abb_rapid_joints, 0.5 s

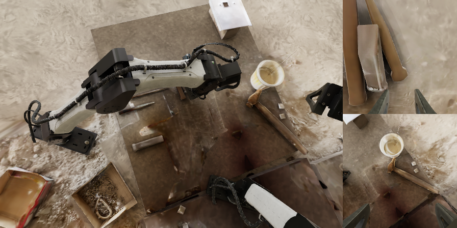R joints -13 77 99 -85 -6 -11, 271 -364 305, 46 0 -89, -1 -100 0, 93. L joints -55 137 117 -59 -14 -98, 324 -74 34, 30 -1 -95, 67 -71 22, 35. Camera 7 3 701, 27 -3 -96, 31 -94 11
T_ROB_R: MoveAbsJ [-13.2,77.0,98.8,-84.9,-6.1,-11.3], vmax, fine, tool0;
T_ROB_R: g_MoveTo 93.1;
T_ROB_L: MoveAbsJ [-55.4,137.3,117.3,-59.3,-14.1,-98.5], vmax, fine, tool0;
T_ROB_L: g_MoveTo 35.2;

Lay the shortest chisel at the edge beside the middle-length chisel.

T_ROB_R: g_MoveTo 94.0;
T_ROB_L: MoveAbsJ [-56.6,135.4,112.0,-61.7,-12.7,-98.3], vmax, fine, tool0;
T_ROB_L: g_MoveTo 35.4;
